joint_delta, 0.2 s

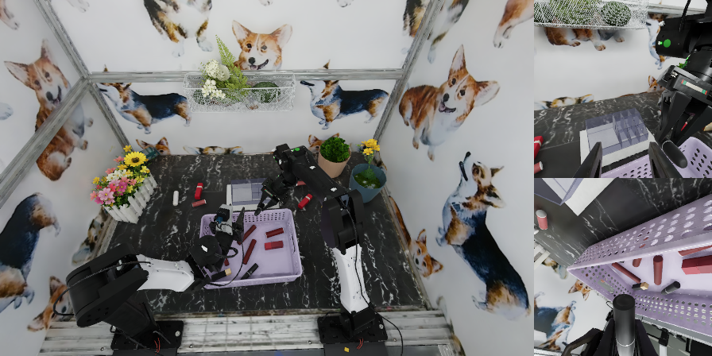R joints 20 125 115 -78 -42 53, 358 -41 150, -23 62 -75, -56 -72 -42, 17. L joints -54 92 26 68 -34 1, 314 43 200, 95 -32 4, -32 -95 1, 41. Camera -129 -44 889, 64 -2 -77, -3 -100 0

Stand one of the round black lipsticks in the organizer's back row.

R482531549488386539485 L483529531523490516499
